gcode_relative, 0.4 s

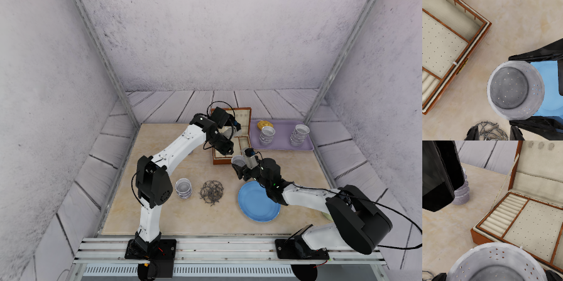R 338 -77 156, 76 56 -32, 59 -81 0, 76. L 356 -24 218, 14 -51 -85, -79 -58 21, 26. Camera -121 50 851, 65 1 -76, 0 -100 -1

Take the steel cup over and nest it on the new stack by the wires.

T1 G91 G1 X0.1 Y0.4 Z0.1 A0.0 B-0.2 C0.0 S64.7
T2 G91 G1 X-0.1 Y-0.5 Z0.4 A0.0 B0.0 C0.0 S25.9
